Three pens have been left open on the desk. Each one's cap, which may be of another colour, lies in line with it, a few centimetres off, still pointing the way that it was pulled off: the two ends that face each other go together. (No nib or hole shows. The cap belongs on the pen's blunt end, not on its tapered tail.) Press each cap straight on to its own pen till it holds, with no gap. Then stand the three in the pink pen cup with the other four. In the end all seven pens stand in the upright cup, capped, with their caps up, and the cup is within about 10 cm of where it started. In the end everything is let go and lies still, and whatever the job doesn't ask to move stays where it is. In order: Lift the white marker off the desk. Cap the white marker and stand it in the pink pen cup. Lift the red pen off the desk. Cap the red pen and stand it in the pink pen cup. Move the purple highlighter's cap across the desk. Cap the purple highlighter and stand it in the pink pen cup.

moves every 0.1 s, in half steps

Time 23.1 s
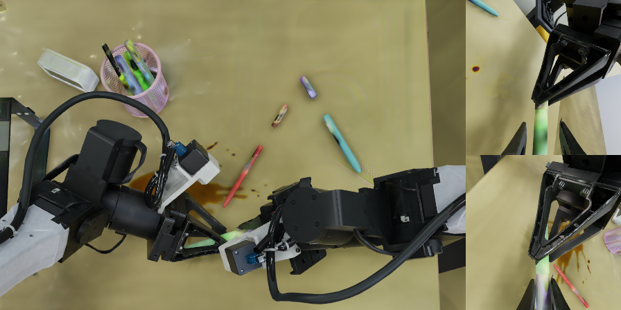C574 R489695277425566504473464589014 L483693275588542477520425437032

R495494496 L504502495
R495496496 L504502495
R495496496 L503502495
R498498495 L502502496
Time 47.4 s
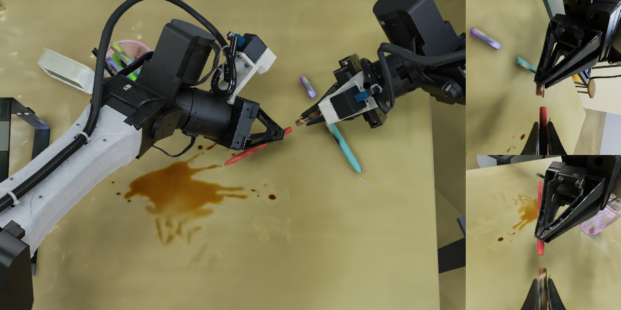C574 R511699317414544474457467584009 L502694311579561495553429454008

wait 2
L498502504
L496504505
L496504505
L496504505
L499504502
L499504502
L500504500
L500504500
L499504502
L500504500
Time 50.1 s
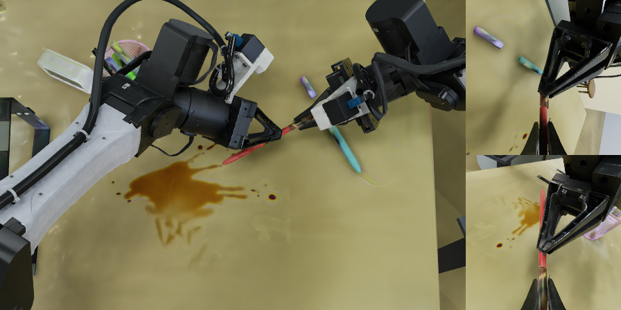C574 R508698315414544474457465583008 L502695312579561494552428454008

R479456434489468519492 L519500516512498499493
R476436417488458525492 L523500522515498501493
R474420398486446533492 L527502527519496503493
R474402380485436539492 L533502532521496502493
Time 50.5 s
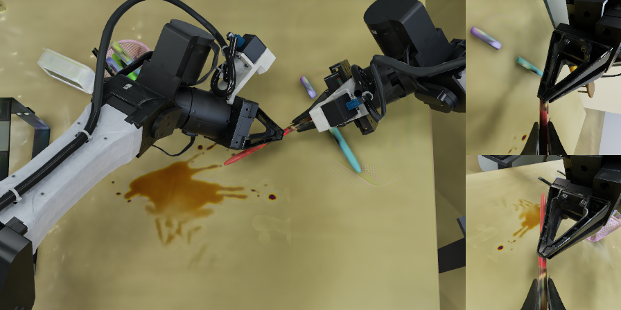C574 R507698314414544473457466583008 L502695312579561494552428454008

R474394371483432543492 L537500534523496503493
R475386365482426545492 L539500535525496503493
R478390369482428545492 L534500535524494505493
R478390371484428546492 L534500535524494505493
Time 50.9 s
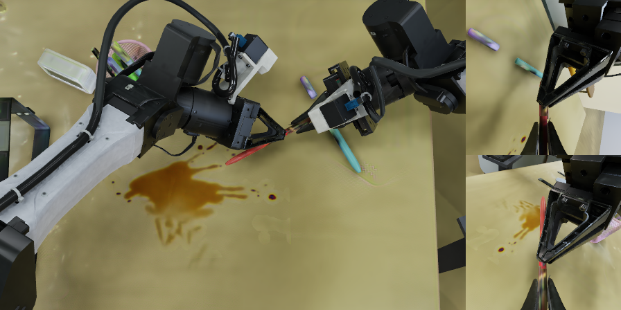C574 R507698314414543473456467584008 L503695312580560494551428453008

R485428412488452530492 L518500527516494503493
R489466454493474514492 L505500518507496504493
R497486483497490505492 L499500511503496504493
R505506513502504496492 L493498505498496504493
R504504511 L492500507
R503502508 L495500506
R501502507 L498500504
R501502507 L496500503
R501502507 L496500505
R502502505 L496500505
R499500506 L497498505
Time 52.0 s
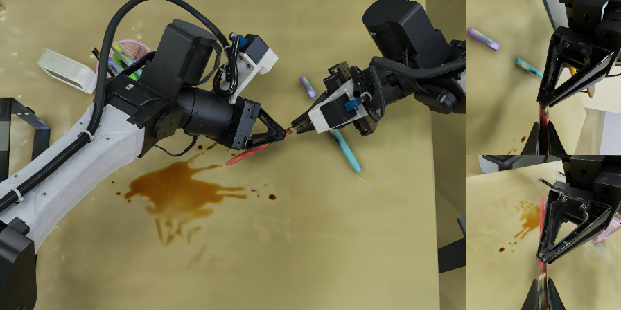C574 R507698314414543472456467584008 L503695311579561494552428454008

R499500506 L498498504
R499502506 L497500505
R499502506 L496500503
R500502504
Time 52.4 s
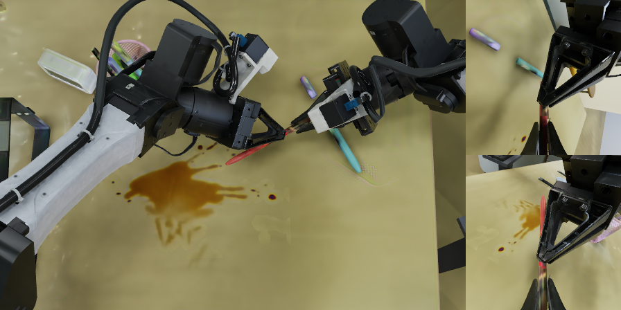C574 R507698314414544473456466583008 L503695312579561494552428454008

R500502504
R500502504
R500502504
R501502503
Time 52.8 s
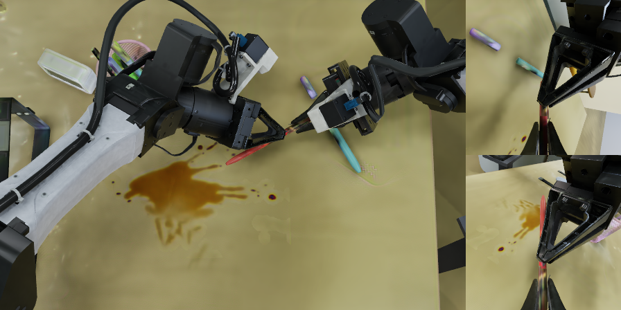C574 R507698314414544473456466583008 L503695312579561494552428454008

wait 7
L500500500500500500519
L500500500500500500519
L500498500501500498514
R496496494 L505496494
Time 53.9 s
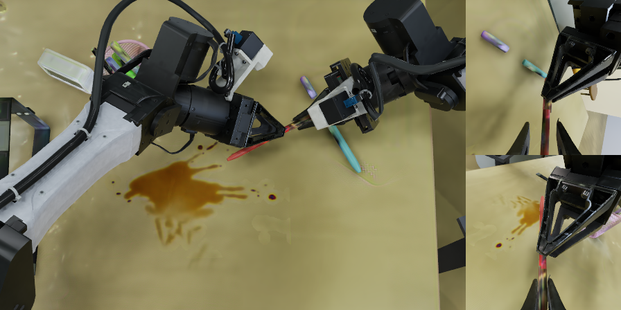C574 R508698315415546475458467584008 L501695313578562496554429455026

R495496491 L508496488
R495496491 L507496490
R495496491 L506498492
R497496492 L504498493
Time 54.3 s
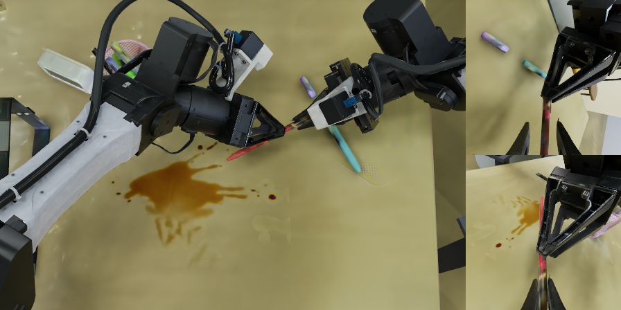C574 R507698315415545475458467584008 L501695313578562496554429455026

R498496495 L497460505504500495500
R500498496 L489424519511498492500
R500498496 L479398497512496499500
L472376475513494506500
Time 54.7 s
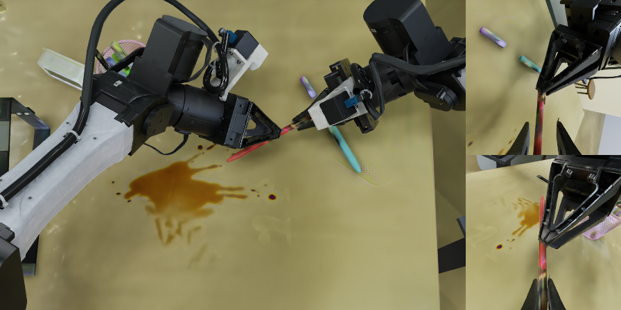C574 R507698315414545474457467584008 L499689311578563496555429456026

R488470510509500504492 L479356452522496513500
R476438522517502506492 L486352437530496521500
R459408538534506499492 L493370419532498531500
R446380556554510495492 L498382414533500536500
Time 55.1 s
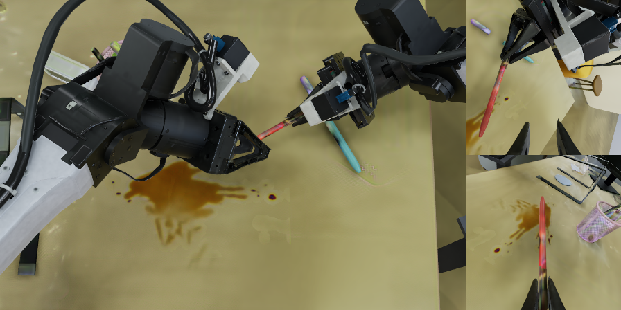C574 R504692316416549475455465582008 L496668296569572500563439451026

R441376565575510488492 L493388419538502536506
R443384570588512479492 L488392420542502536506
R447412572595510469492 L485396417542506532507
R449432577599508462492 L484398414542510527505
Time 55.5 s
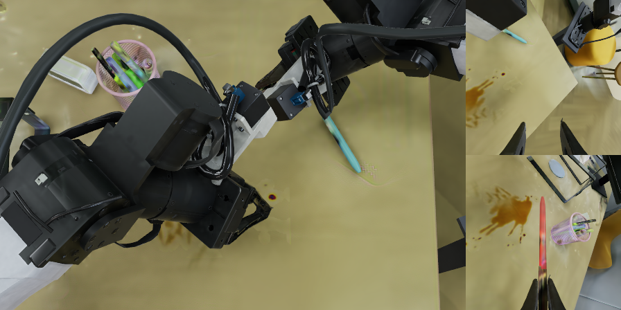C574 R494676322424565495448444564008 L495653277555584506568459440034

R450440578601506458492 L483402412536514518507
R456446576601504454492 L483404407530518512500
R456438572602502452492 L484410401522522506506
R454428571603500453492 L490416397517526502500
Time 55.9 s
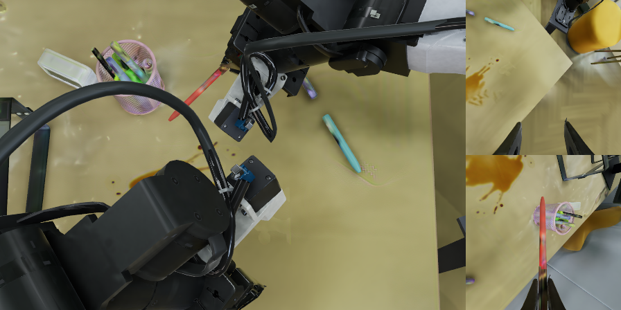C574 R485668328440577523431436532008 L493639257549587506562470428043

R447430563602500452492 L498438410512526503500
R443434557600498451492 L503456421509524504500
R434450539596498449492 L505474449507518504500
R428460525594498450492 L506488470506512505500
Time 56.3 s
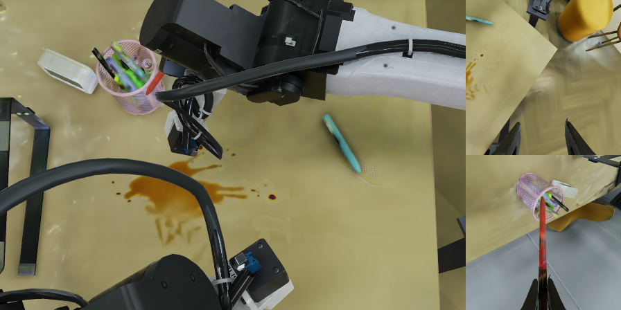C574 R471662330454572552415447499008 L491631242549587500552471419044

R434476517578500458492 L506498492506506505500
R446484514563502466492 L508502502506502505500
R472490520545506477492 L507506508506502505500
R487492522532506485492 L509506509506500505500
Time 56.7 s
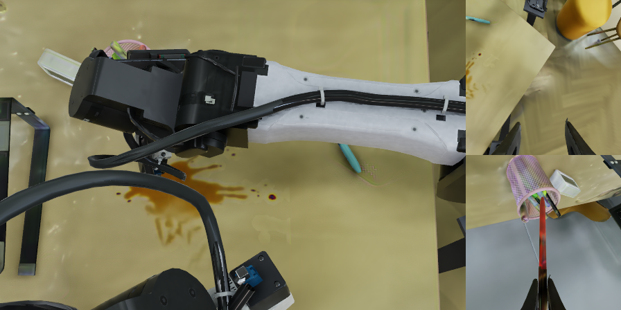C574 R459664329462563568408464482008 L491631241549587500550471419044

R503486521522508491492 L509506509506500505500
R508482520516508495492 L507506508506500505500
R510482516513506497492 L505506507
R507482512512506499492 L502502505
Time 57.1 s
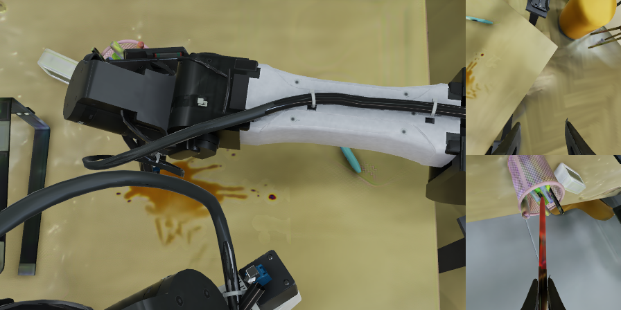C574 R459664330464561571407467481008 L492631242547588501551474418044

R507486512510506498492
R508486511510506498492
R506488510507504499492
R505492507504504500492
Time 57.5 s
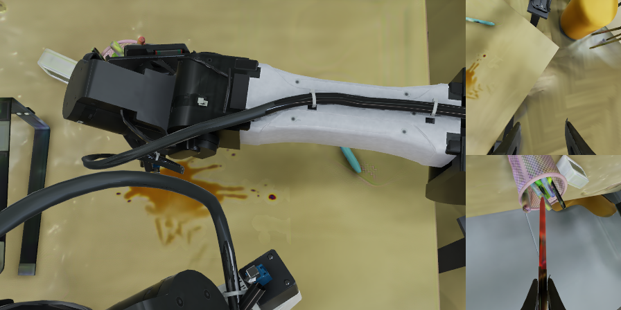C574 R460662331466559573407468482008 L492631242547588502551475418044

R503496504
hold
hold
hold
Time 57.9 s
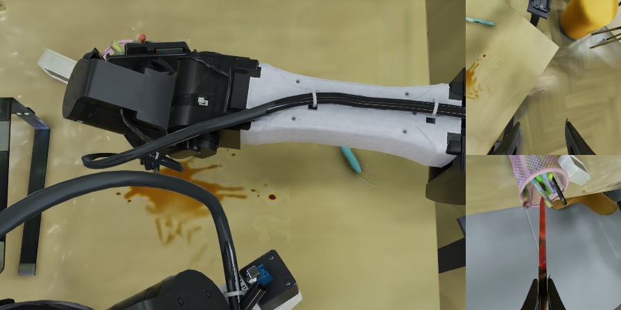C574 R460661332466558574407468482008 L492631242547588502551475418044

hold
R497508496
R496514494500498500492
R492538489
R489564486
R491578491499498493492
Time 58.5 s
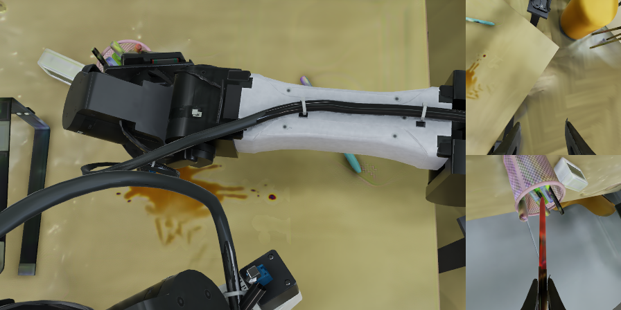C574 R457667330464557574408467481008 L492631242547588502551475418044

R486578497
R482588505
R481604506497502492492
R487604509498502490492
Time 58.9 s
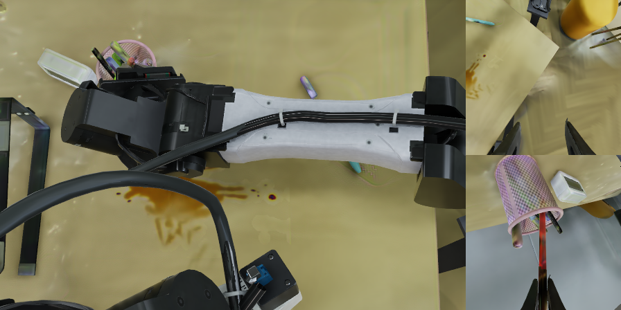C574 R453675330463556574408465481008 L492631242547588502551475418044

R489594508498502490492
R496568507499502493492
R499550506
R502530505
